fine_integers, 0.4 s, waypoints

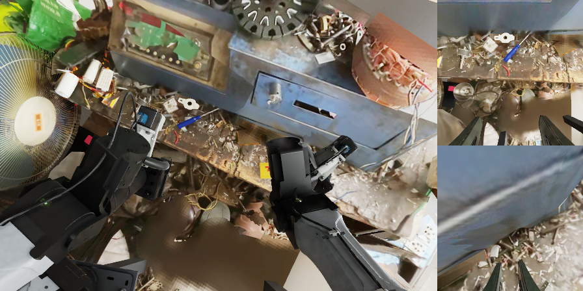R 330 -211 51, 62 -42 -67, -64 -76 -12, 20. L 260 117 138, 57 -13 -81, -23 -97 0, 63. Camera 135 -30 708, 28 5 -96, 16 -99 0
32982,-21054,5066,25283,-9993,11918,1985,25985,11722,13824,29035,-3314,9394,6261

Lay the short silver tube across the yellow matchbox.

32853,-21328,3742,24820,-10101,12001,1870,25985,11722,13824,29032,-3285,9376,6362
